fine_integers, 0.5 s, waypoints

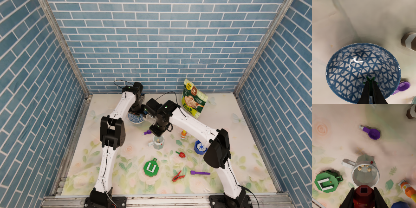R 318 48 146, 12 15 -98, 75 -66 -1, 28. L 488 166 72, 10 -8 -99, -29 -96 4, 6. Camera -112 71 916, 63 -2 -77, -2 -100 1
31780,4803,14645,-27729,-12555,-2601,2796,48770,16558,7221,30435,-4508,1706,605

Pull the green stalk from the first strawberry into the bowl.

31801,4166,10177,-28068,-12369,-2075,2648,49607,17179,5938,30863,-4144,2252,318
